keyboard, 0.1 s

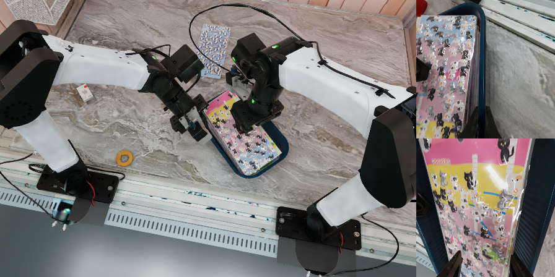R 104 631 333, -11 99 -2, 85 10 52, 53. L 2 664 323, 60 71 -38, -77 37 -52, 8. Camera 725, 0 91 42, 100 0 0

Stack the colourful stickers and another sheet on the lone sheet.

R> r3 s1 e1 j3 x14 L> x8
